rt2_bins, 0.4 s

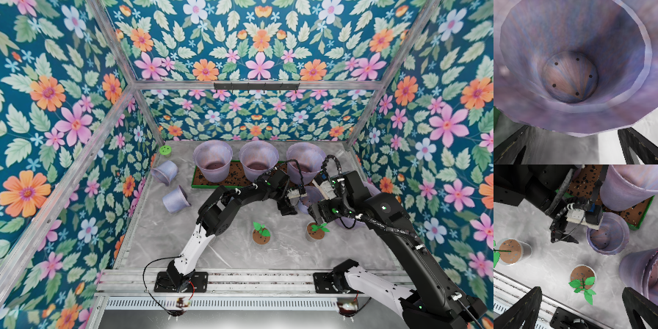R 206 -209 247, 44 20 -87, 42 -91 1, 90. L 319 -166 35, -4 -71 -71, -99 -4 11, 90. Camera -107 58 890, 62 0 -79, 0 -100 0

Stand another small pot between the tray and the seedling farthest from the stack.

0 128 128 128 128 128 128 0 131 171 140 156 125 141 0
